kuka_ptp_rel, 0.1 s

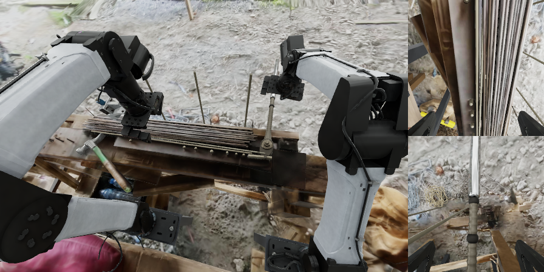R joints 10 136 110 -43 5 16, 537 -145 23, 36 -2 -93, -10 -99 -2, 93. L joints 2 87 76 -80 1 -88, 257 240 156, -1 -1 -100, 100 1 -1, 94. Camera 54 2 563, 42 18 -89, 20 -97 -10

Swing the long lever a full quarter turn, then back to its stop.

R: PTP_REL {A1 -0.01, A2 0.30, A3 -0.50, A4 0.95, A5 -0.01, A6 -0.03}
R: GRIP(94.6)
